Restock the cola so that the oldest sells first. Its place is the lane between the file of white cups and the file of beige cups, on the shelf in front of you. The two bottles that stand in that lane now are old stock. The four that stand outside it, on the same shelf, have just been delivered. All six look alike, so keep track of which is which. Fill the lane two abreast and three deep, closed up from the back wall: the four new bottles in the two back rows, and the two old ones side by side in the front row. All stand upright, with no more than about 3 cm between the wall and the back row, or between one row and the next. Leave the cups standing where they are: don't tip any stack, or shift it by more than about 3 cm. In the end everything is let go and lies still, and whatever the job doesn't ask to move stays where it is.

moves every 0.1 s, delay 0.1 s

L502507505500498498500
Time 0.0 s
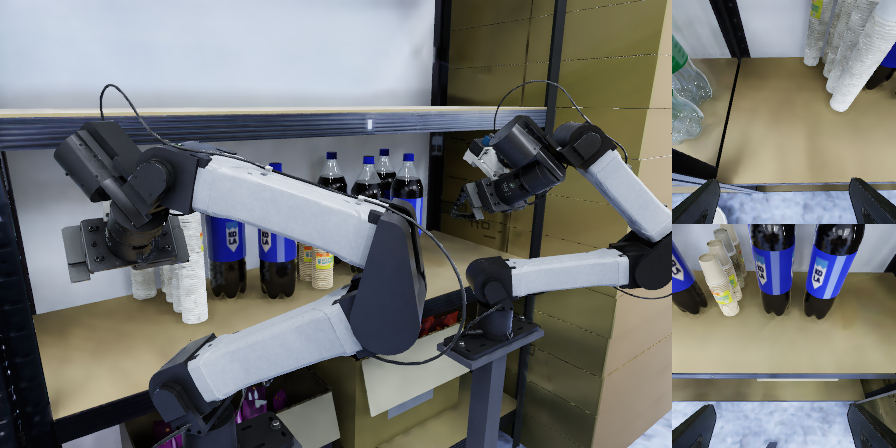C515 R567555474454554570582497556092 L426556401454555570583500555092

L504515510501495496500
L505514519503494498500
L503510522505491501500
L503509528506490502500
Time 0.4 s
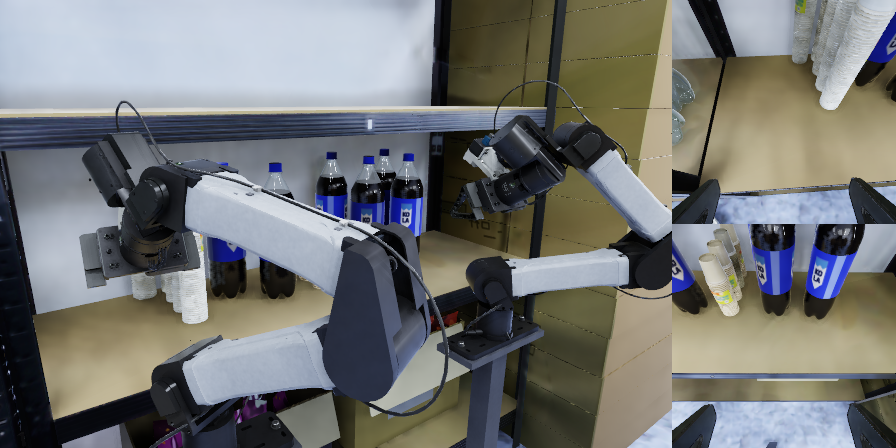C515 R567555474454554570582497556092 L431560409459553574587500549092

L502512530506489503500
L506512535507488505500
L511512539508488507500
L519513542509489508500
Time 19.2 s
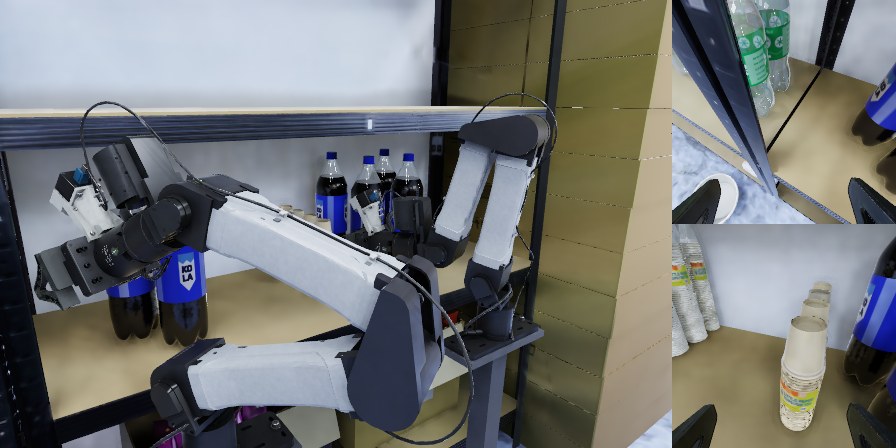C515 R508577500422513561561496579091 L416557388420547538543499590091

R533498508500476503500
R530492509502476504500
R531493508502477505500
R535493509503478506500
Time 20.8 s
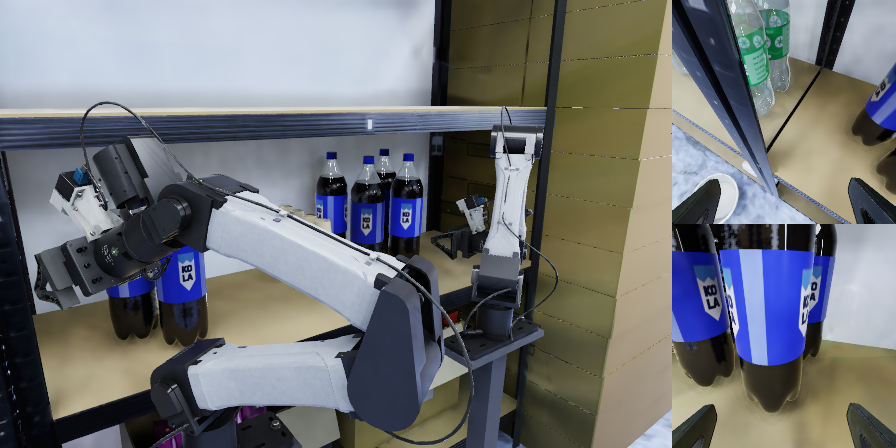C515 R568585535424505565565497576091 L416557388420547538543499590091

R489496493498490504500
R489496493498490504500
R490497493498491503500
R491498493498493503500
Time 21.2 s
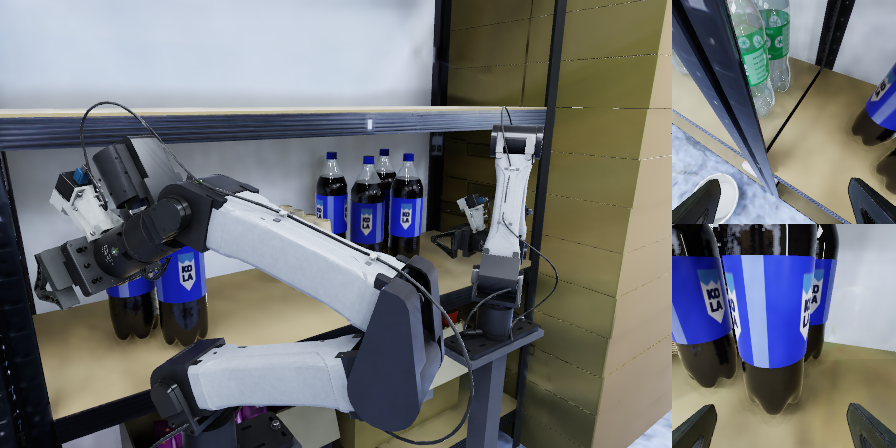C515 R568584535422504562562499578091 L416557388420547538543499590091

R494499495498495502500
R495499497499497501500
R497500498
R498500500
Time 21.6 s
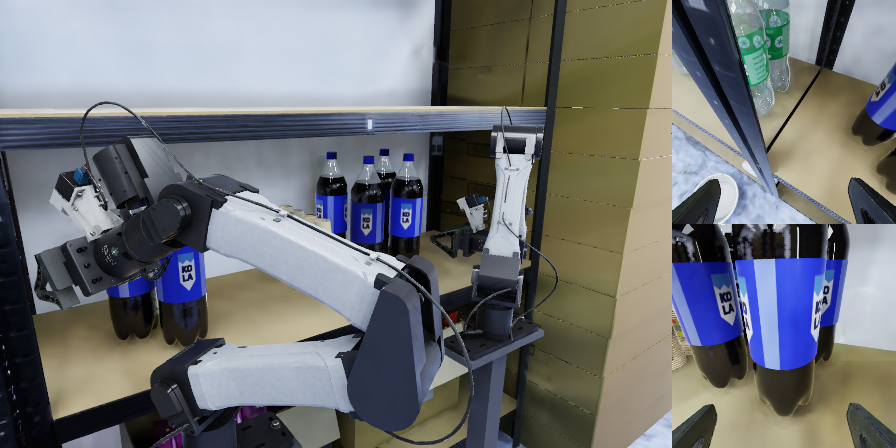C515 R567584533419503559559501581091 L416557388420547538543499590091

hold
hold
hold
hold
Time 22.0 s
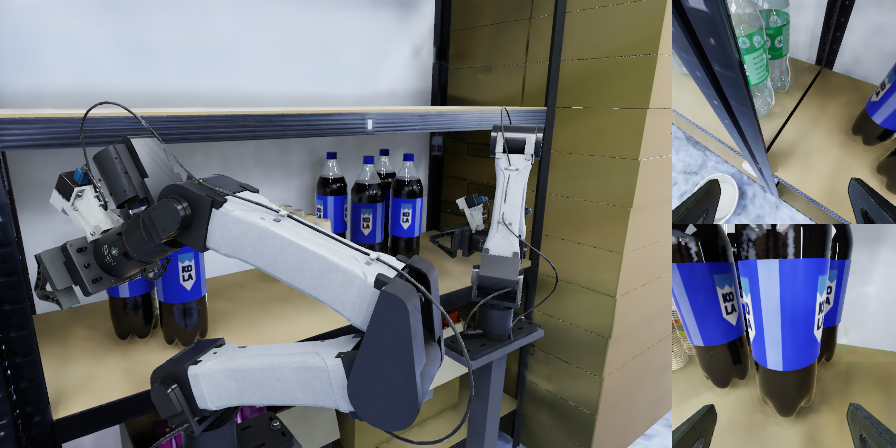C515 R566584533419503558559501581091 L416557388420547538543499590091

hold
R488500511499501500500
R476501521499502500500
R469501529499504500500
R471503532499506501500
R475502532499507501500
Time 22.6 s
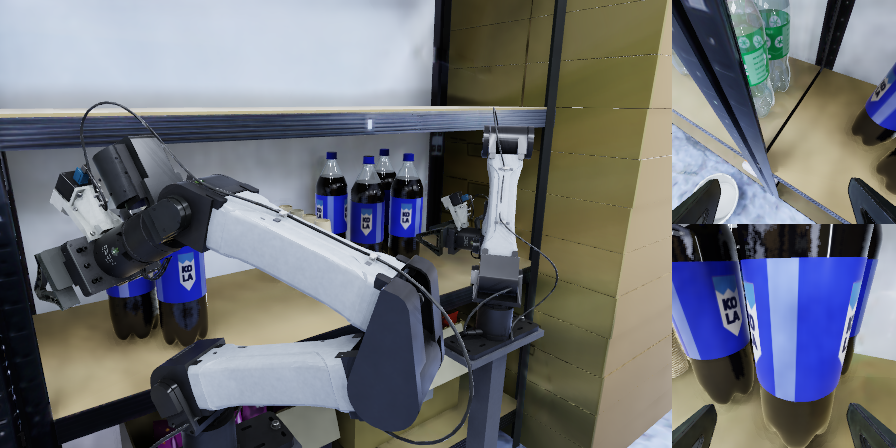C515 R554584538416504555555500584091 L416557388420547538543499590091

R478502532498507501500
R486501525499506500500
R490501517499503500500
R496502509
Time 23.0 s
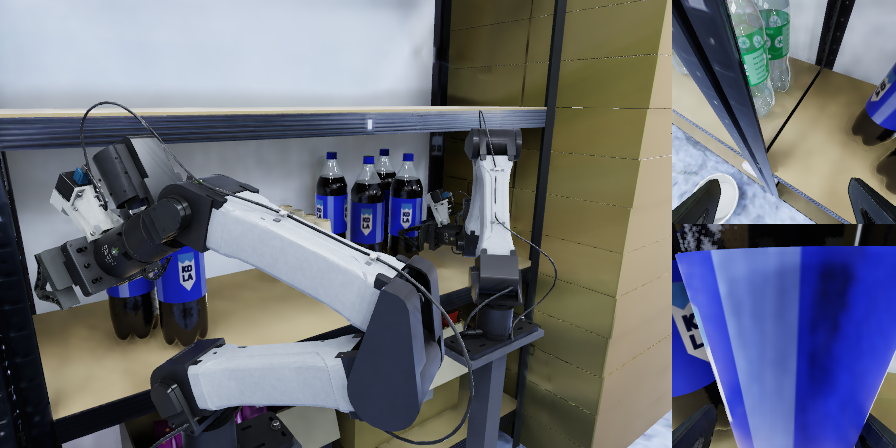C515 R547584546418504557557500582091 L416557388420547538543499590091

R499502505
R501503503
R501503503
R501503503
R501503503
R502502503
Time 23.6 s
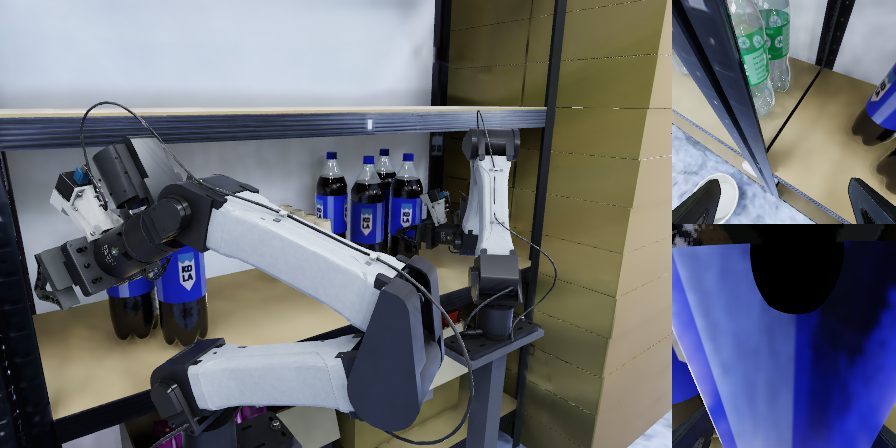C515 R546584546418504557557500582091 L416557388420547538543499590091

R502501502
R501500502
hold
hold
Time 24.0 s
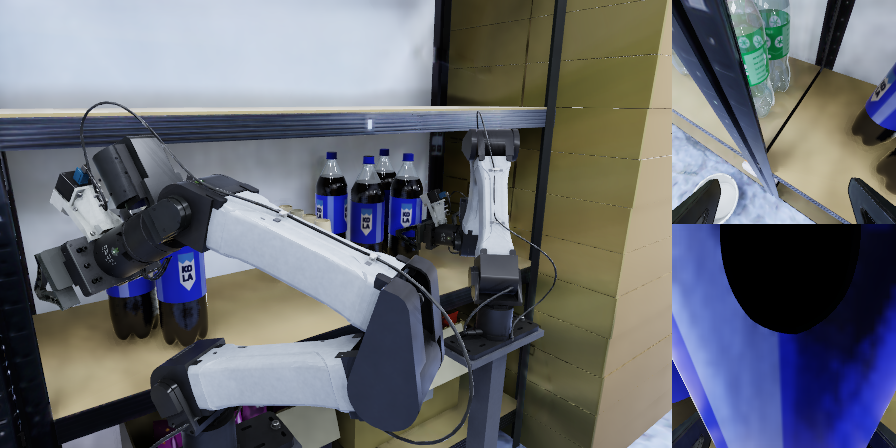C515 R547584547419504558558501581091 L416557388420547538543499590091

hold
hold
R500500499500500500463
R500500499500500500463
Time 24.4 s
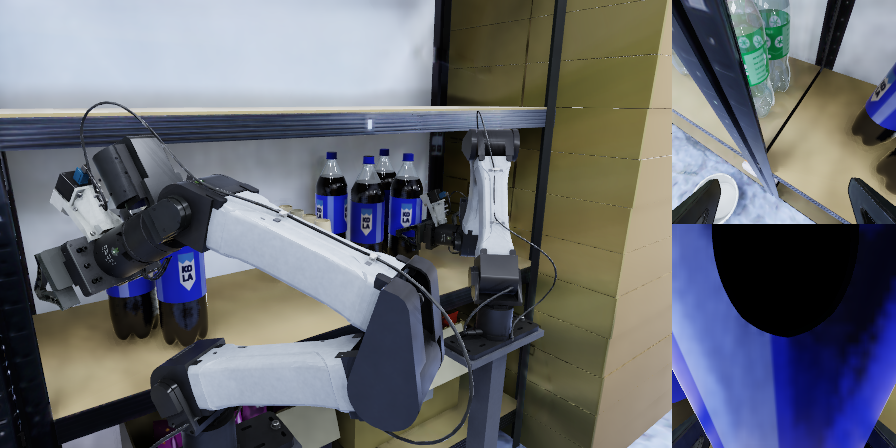C515 R547584548420504559559501581078 L416557388420547538543499590091

R499501498500499500478
R499500498500499500479
R499500498500499500479
R499500498501499500479
R499472499511499499490
R499443501521498497490
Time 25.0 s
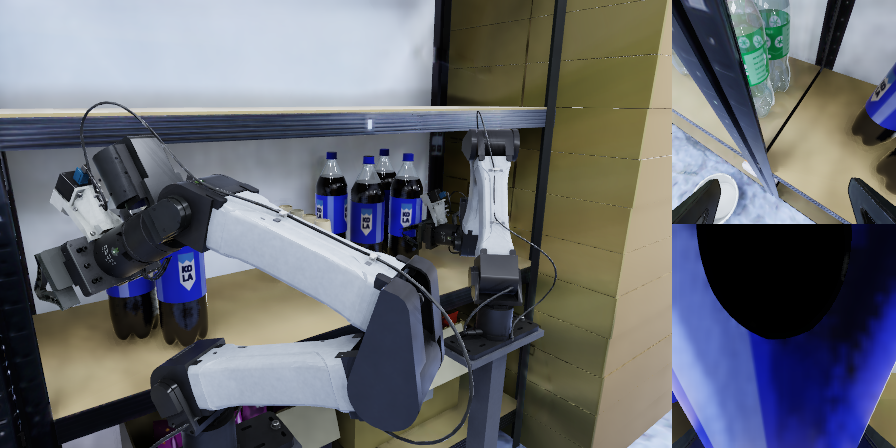C515 R547584548420504559559501581076 L416557388420547538543499590091

R501438493519498497490
R503433485517497497490
R501430467517495496490
R499431453518493496490
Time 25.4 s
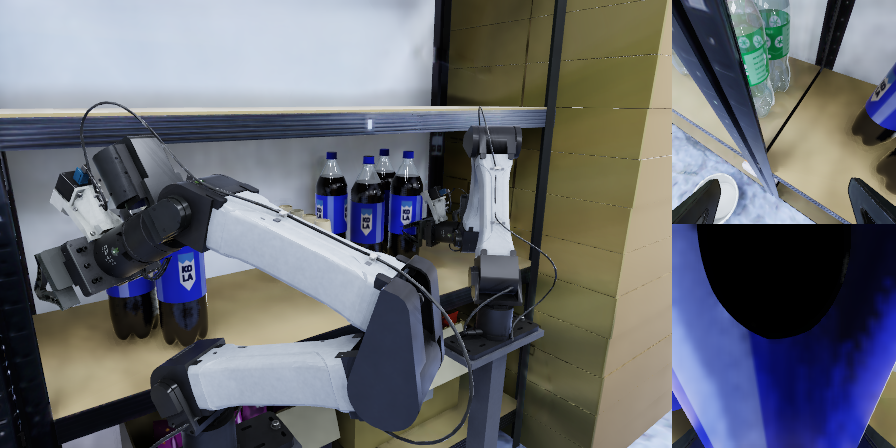C515 R547580544419506558559503581076 L416557388420547538543499590091

R491443441518491496490
R482455434517489496490
R476466438516491496490
R472471444515493497490
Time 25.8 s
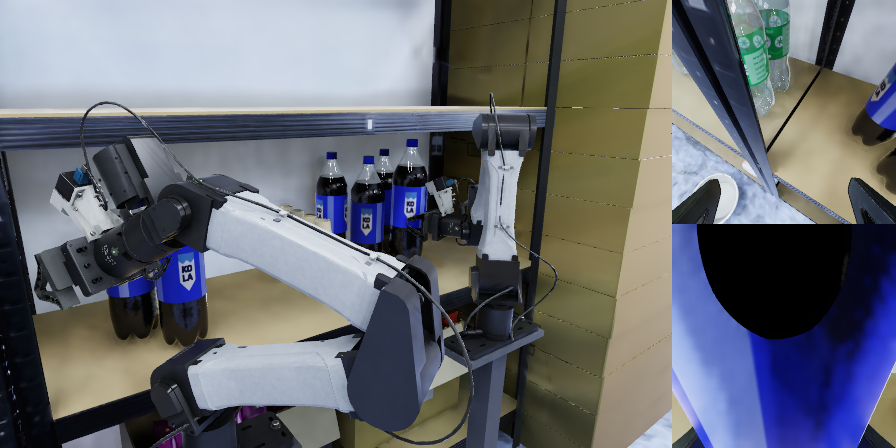C515 R544574524416505554554503584076 L416557388420547538543499590091

R464471456516495498490
R461470465516499499490
R457468474516502502490
R455465481516506504490
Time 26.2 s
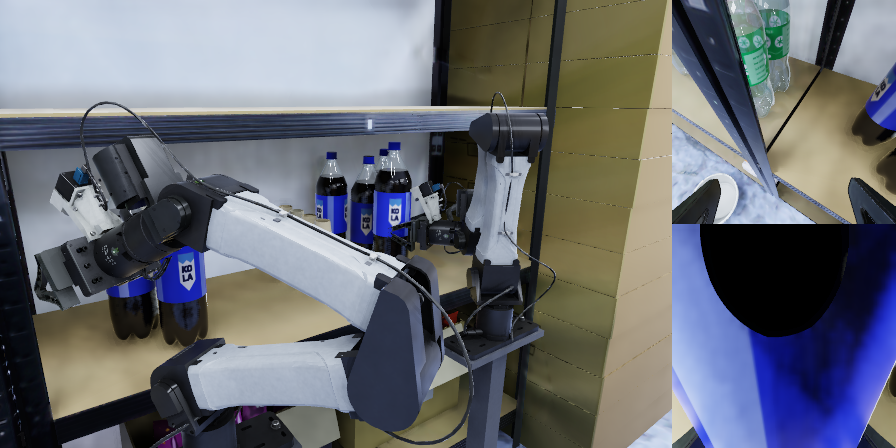C515 R529574507411506545545501589076 L416557388420547538543499590091

R451465488514508507490
R450463494513511509490
R449455499513514513490
R447452502511516516490
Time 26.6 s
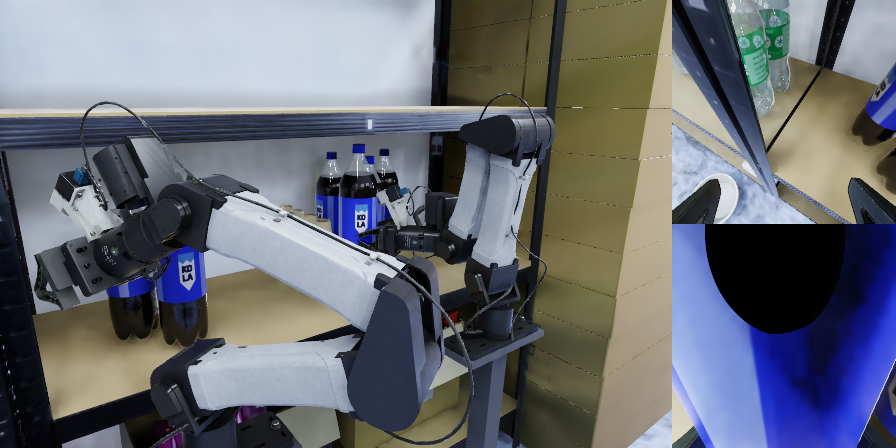C515 R508574495409505540540499591076 L416557388420547538543499590091

R448451506509517517490
R448445509510517520490
R448441515510518522490
R447442516509517523490
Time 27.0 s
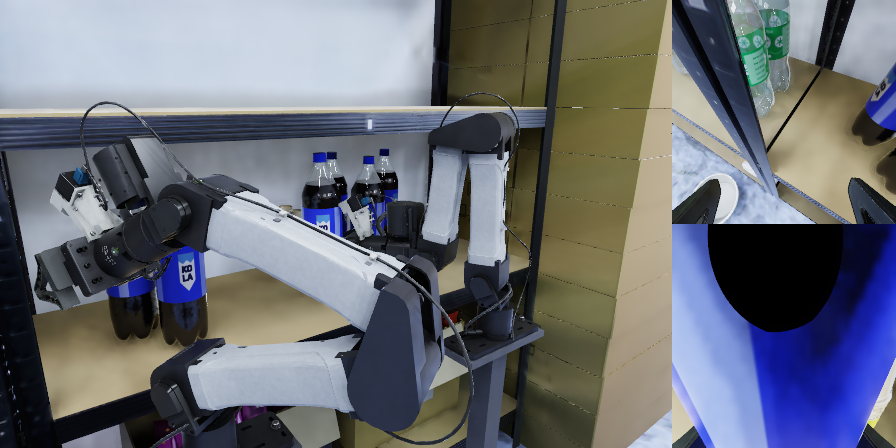C515 R489577489411506544544498590076 L416557388420547538543499590091

R444444521508518523490
R443445524507518523490
R444440528508517523490
R447434530508516524490
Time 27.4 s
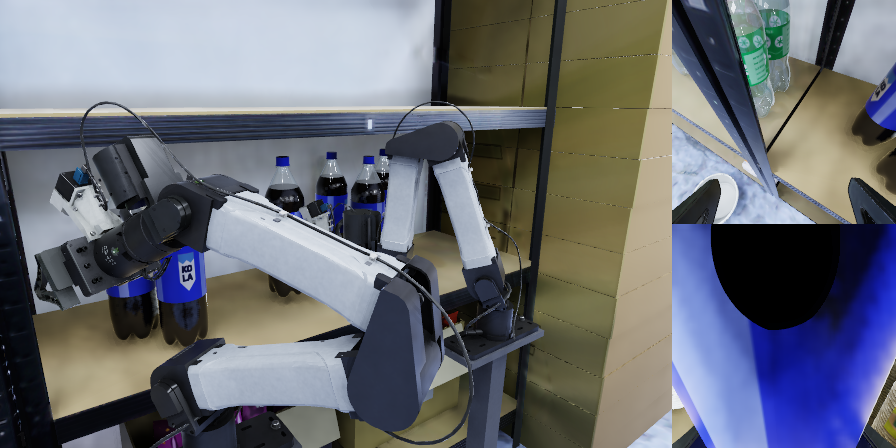C515 R468580491416503553553498585076 L416557388420547538543499590091

R451429531508514523490
R453425530507513523490
R455420531507512523490
R455415531507512523490
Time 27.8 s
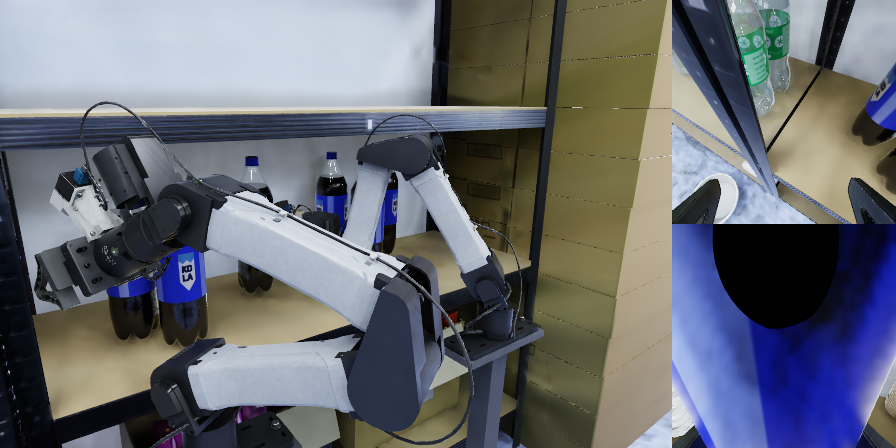C515 R451580499421501562562498579076 L416557388420547538543499590091

R457411534506512522490
R459407537506512522490
R461407540505513522490
R463407543505513522490
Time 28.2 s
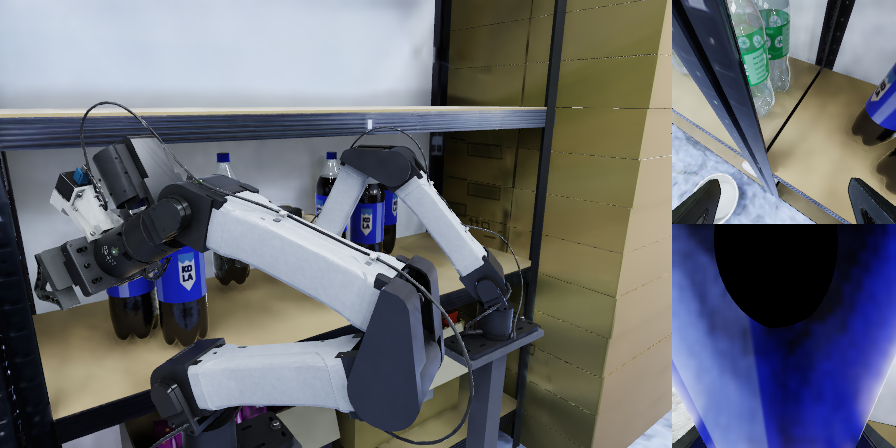C515 R435579508427504568568497573076 L416557388420547538543499590091

R473413538505511522490
R482417532506509523490
R494421525507508524490
R500424519508506524490
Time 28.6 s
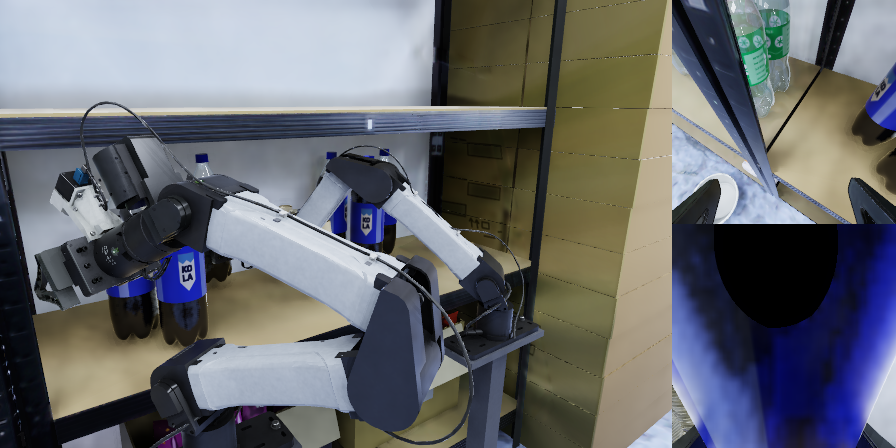C515 R425582514430506572572497570076 L416557388420547538543499590091

R502436512506505519490
R500449508505504514490
R501478504502503506490
R502508501500502498490
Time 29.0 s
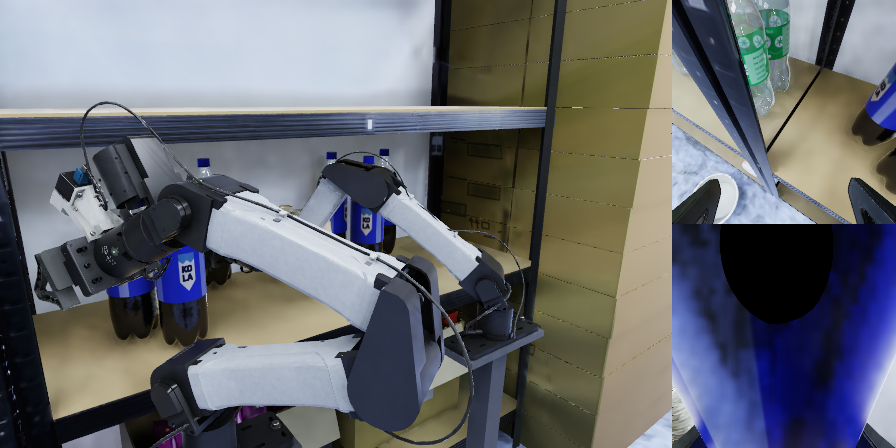C515 R425584515431505573573498569076 L416557388420547538543499590091

R503506503
R503504503
R502504502
R502504502
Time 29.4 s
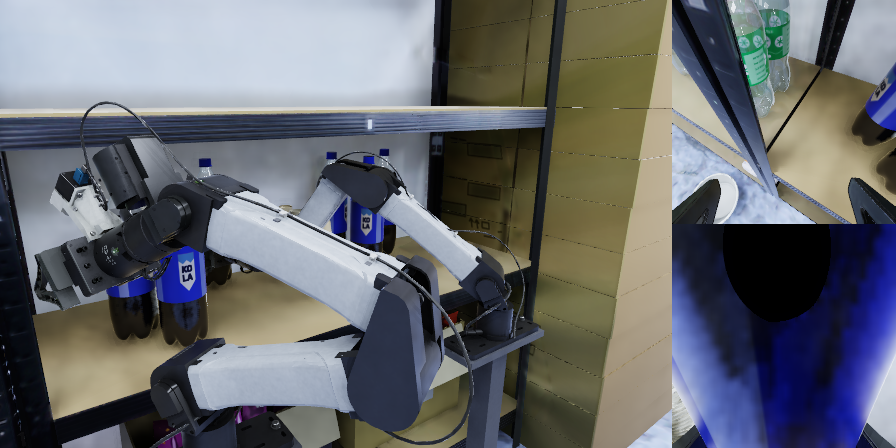C515 R426584515432505573573499568076 L416557388420547538543499590091

R502504502
R502504502
R502504502
R502504502
R502504502
R502503502
R501503502
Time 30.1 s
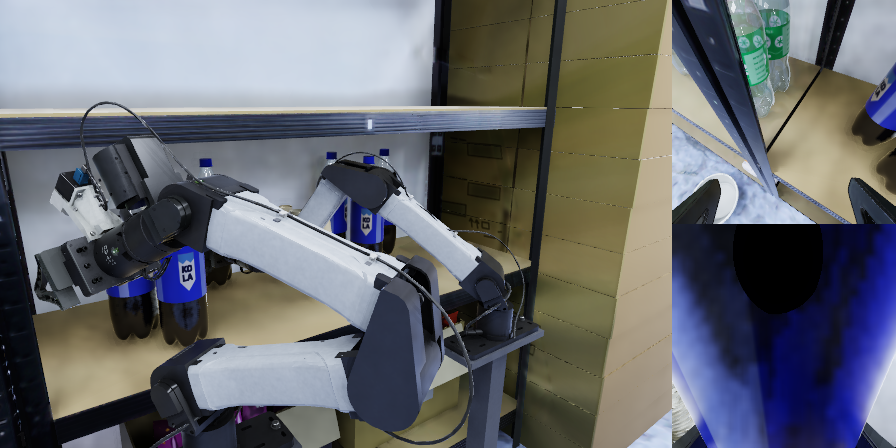C515 R426584515432504573573500568076 L416557388420547538543499590091

R501503502
R502503502
R501503502
R501503502
R501503501
R501503501
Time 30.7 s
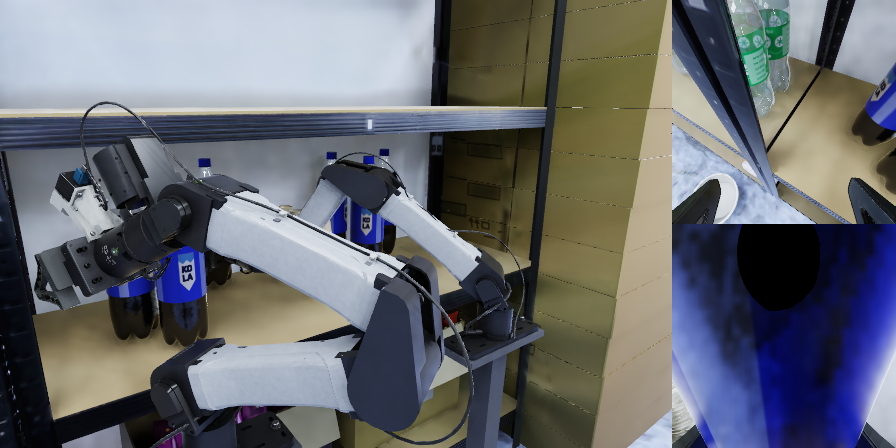C515 R425584515432504573573498568076 L416557388420547538543499590091

R501503501
R501503501
R501503501
R501503500
R501503500
R501503500
R501502500
R501502500
R497491500501499502516
R494480499502498505516
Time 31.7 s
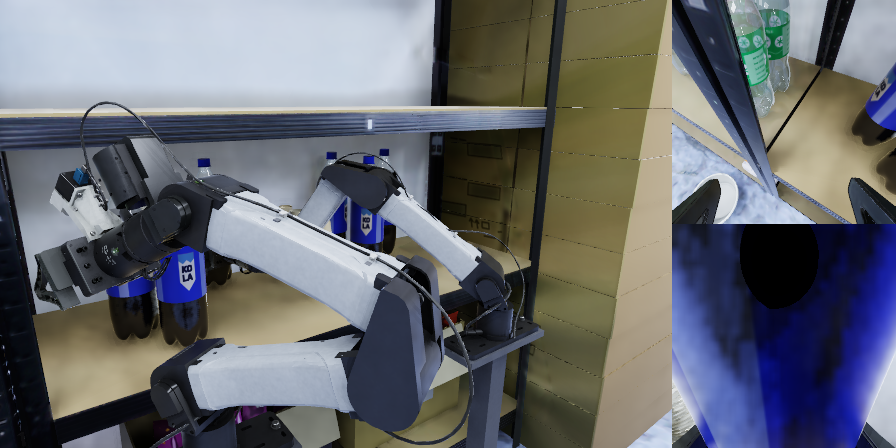C515 R426584515432504573573497568079 L416557388420547538543499590091

R494466493503497508512
R494444486502496514500
R503443477501497515500
R513445467500497515500
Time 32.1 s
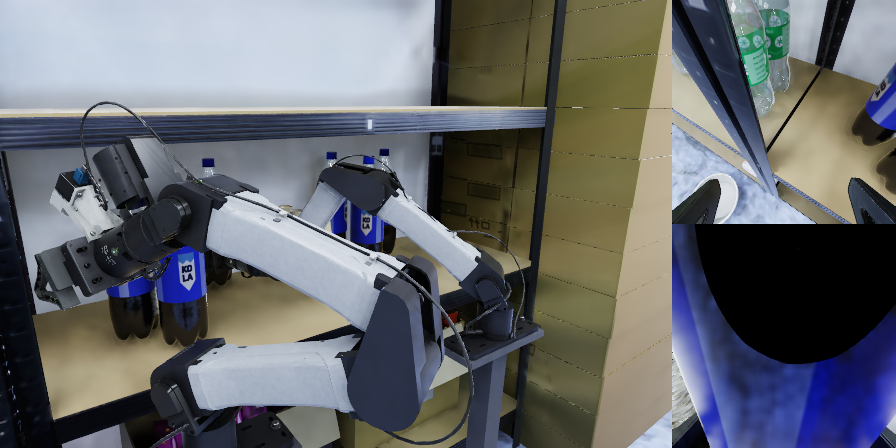C515 R427587514433506574574492567091 L416557388420547538543499590091

R527448455499497515500 L502510507498501499500
R537450450498498515500 L505520514497502497500
R545453453497497515500 L509520522498503499500
R548457458497497514500 L509512525500501502500
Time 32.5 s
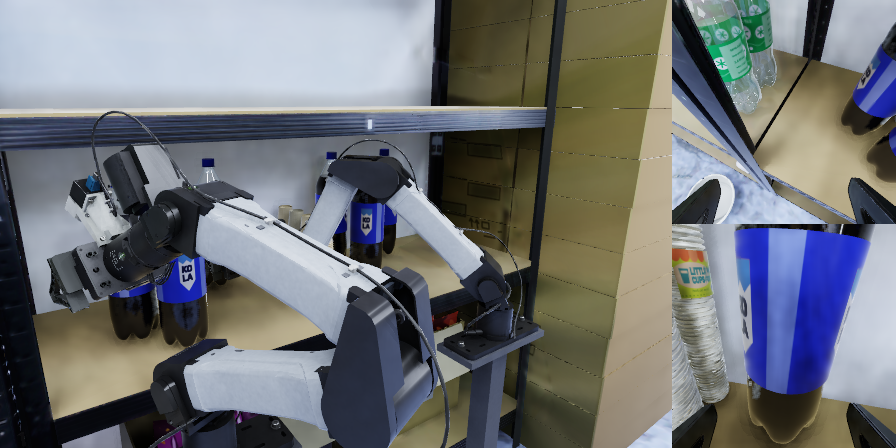C515 R439585500433506574573491568091 L420562395427550545553501585091

R549460467496496514500 L514506531501502505500
R548463473495495514500 L516506535502502506500
R552464482495495514500 L523507540503503507500
R555465488494495514500 L529508543504504507500
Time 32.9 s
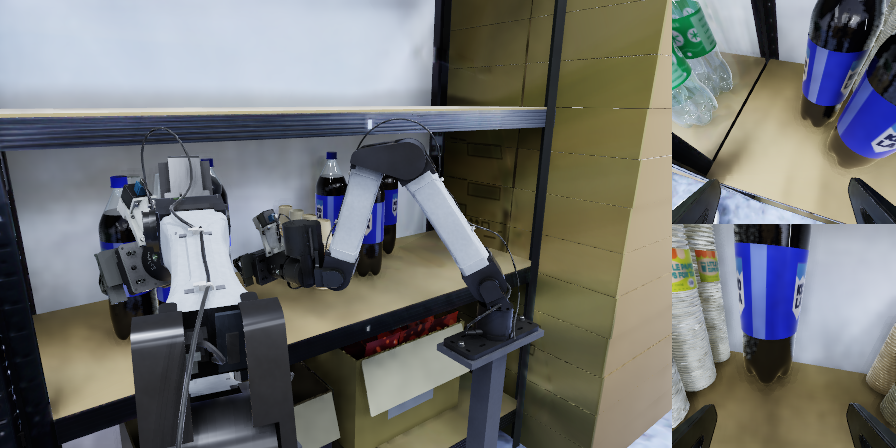C515 R459585493432509573572490568091 L430565412435546560568502573091

R557467492494493514500 L535510544503504507500
R558469494494491514500 L537511544503504507500
R552471498495489513500 L540502547506504506500
R544473499496488512500 L543493549508505505500
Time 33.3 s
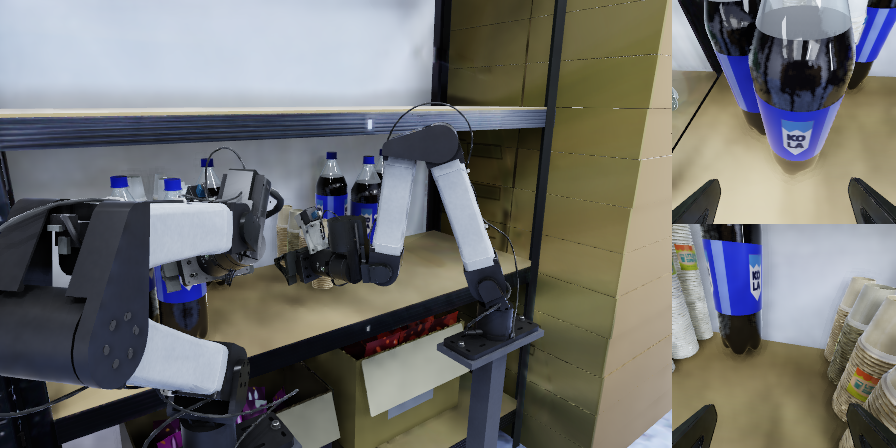C515 R482585494433513573572491569091 L446568431442541571579503562091

R541473503497486512500 L544495548507505506500
R542474505498484511500 L545495548506506506500
R545475510500483510500 L547496549507506506500
R545475511502481509500 L550499551506506507500
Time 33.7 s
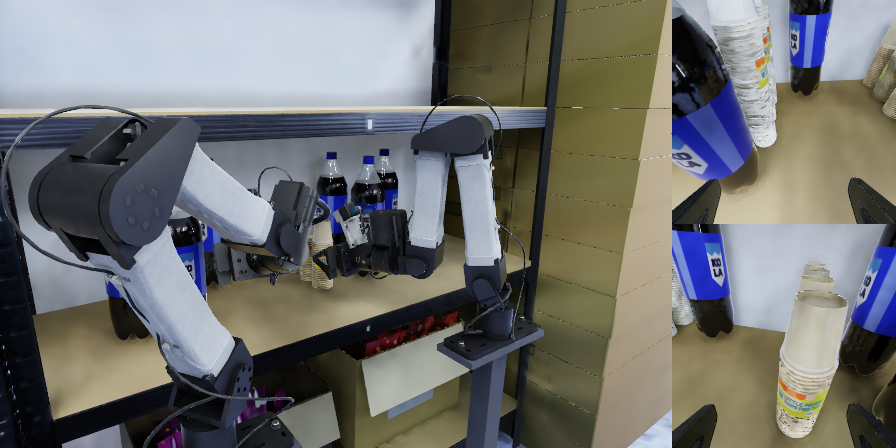C515 R502585502432516571571493570091 L462571448449534579585503553091

R541480512502482508500 L552502551505507508500
R535484510502482507500 L552502552505507508500
R526479512505481508500 L553503552506507508500
R521474515507482508500 L555505553506507509500
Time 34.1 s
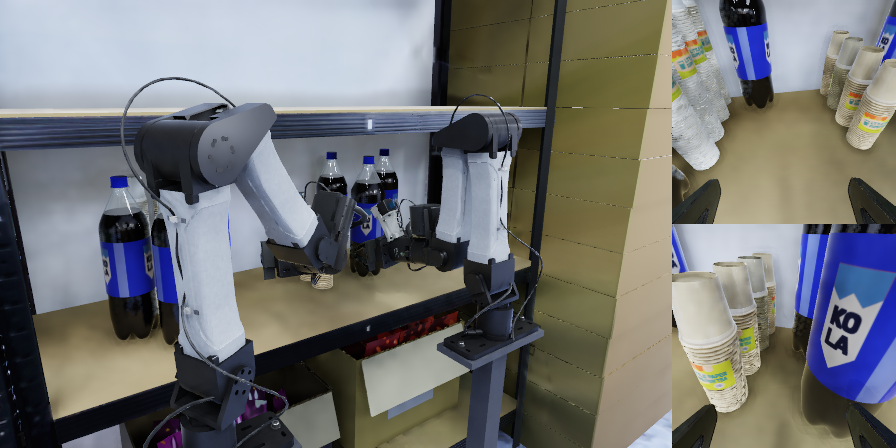C515 R522585514431517570571494571091 L481575466457525586590503544091

R523477521507481508500 L556508552506508509500
R527478527508482508500 L556509552506508509500
R529483531507483507500 L557509552506508509500
R527483533507483507500 L559510552507509508500
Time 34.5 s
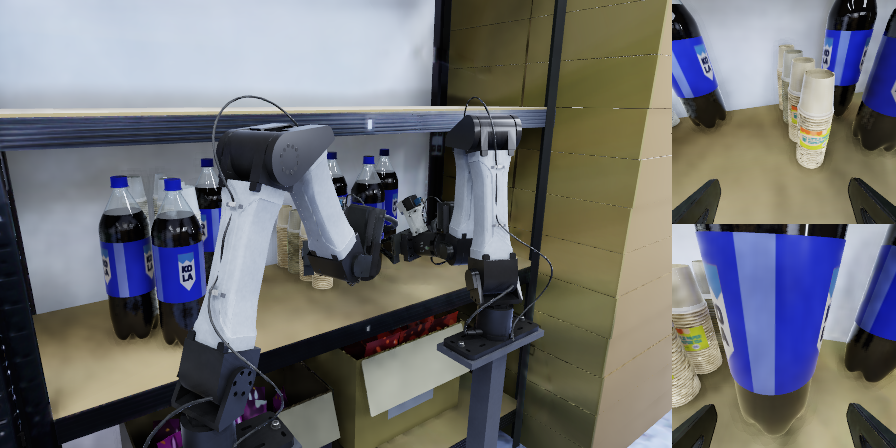C515 R536586528428513568569495573091 L499579484463515592593504537091

R522483536507484508500 L560511551508510507500
R518484537505486508500 L561512551509510507500
R515485541504486508500 L554508548510509506500
R515484547504487509500 L548503545510508505500
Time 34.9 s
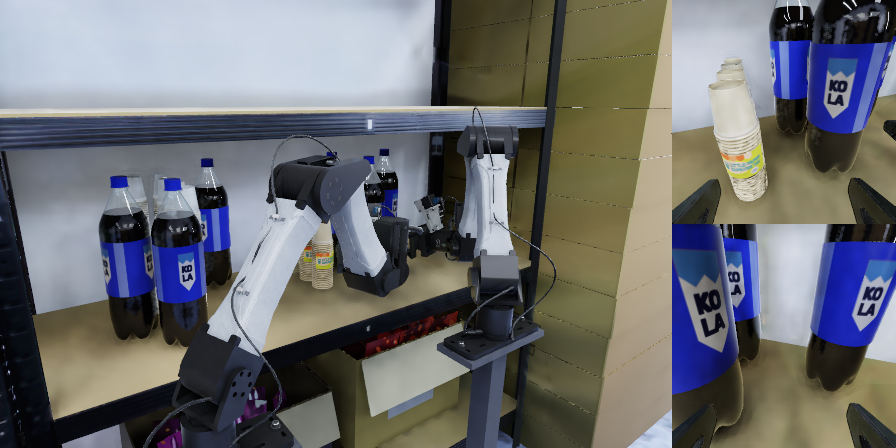C515 R546587546424507565564493576091 L517583501471503596596504529091

R514490546501488509500 L532496534508505502500
R513496542498490509500 L519491525507503500500
R508497528497492508500 L509492515505502499500
R505496517497494507500 L505496510503501500500
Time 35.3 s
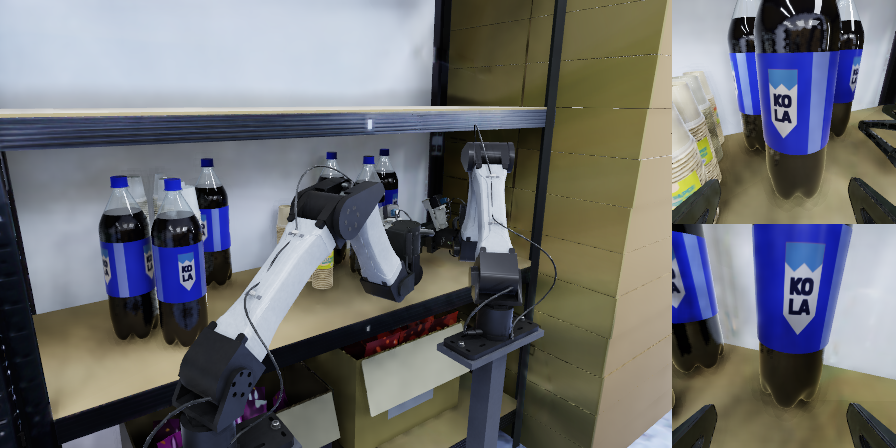C515 R552591563422502562562496578091 L524581510474495597597502526091

R500490505497494506500 L504501506
R498485500499494505500 L503503505
R497481498500494504500 L502503505
R497481498500494503500 L502502506
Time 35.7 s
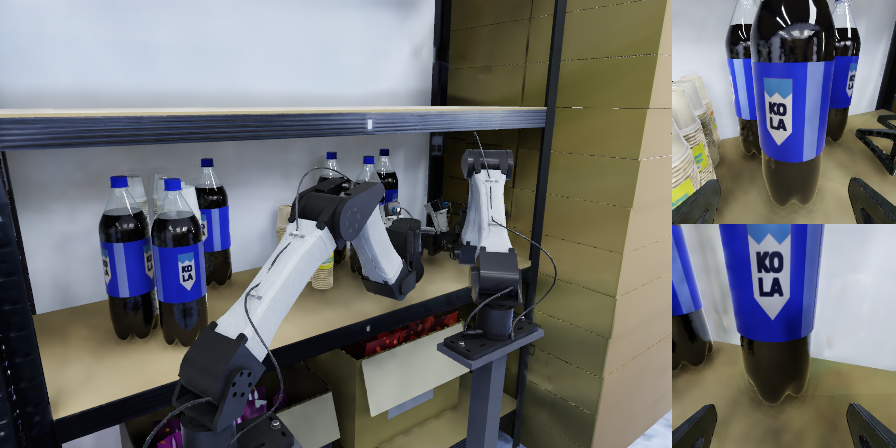C515 R553594565422502562562499578091 L525581510475495597597502525091

R497481498501494503500 L502502504
R497479498502494503500 L502500502
R497480498502495503500
R497484498501497502500
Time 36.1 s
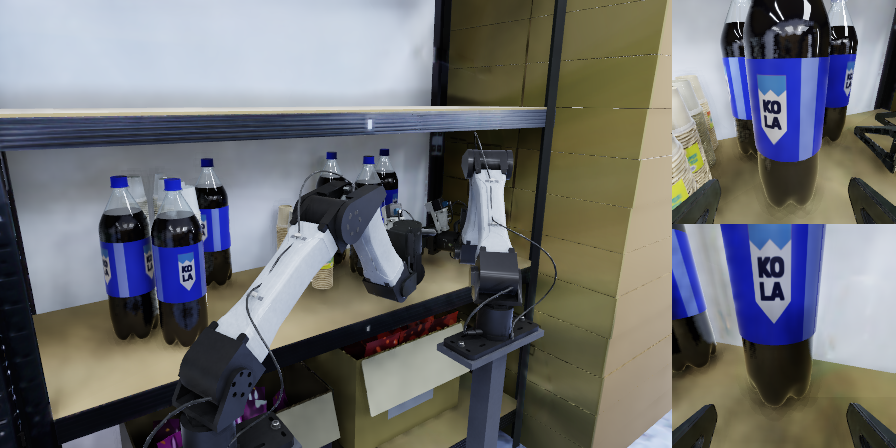C515 R553593564420501560560501580091 L526581511475494597597502525091

R498487499
R499487500
R500489500
R500493501
